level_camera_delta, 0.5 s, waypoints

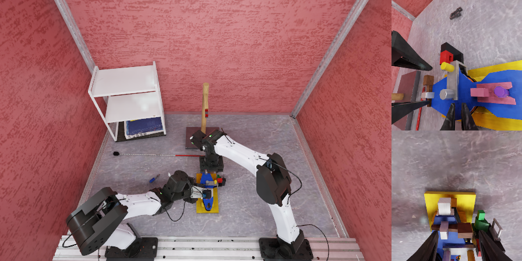R 75 813 415, 2 100 -1, 100 -2 4, 53. L 36 820 347, 73 54 42, 2 60 -80, 8. Camera 901, 1 77 63, 100 -1 0

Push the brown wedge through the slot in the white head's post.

R497484503501500501501 L500495497499500501501
